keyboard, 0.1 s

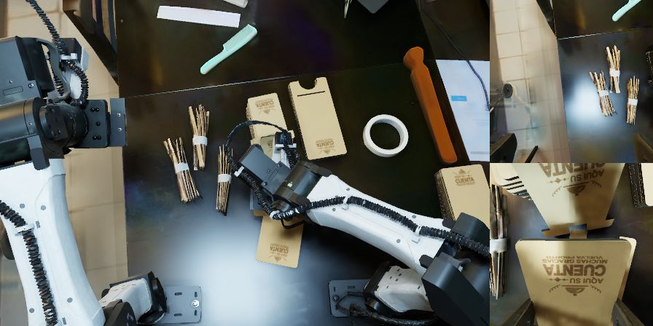R 65 836 231, -3 95 31, 100 4 -2, 65. L -239 599 280, 0 88 47, 100 0 2, 94. Camera 918, 0 94 33, 100 0 0

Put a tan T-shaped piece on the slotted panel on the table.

R> d1 f9 s5 k3 e1 j1 x11
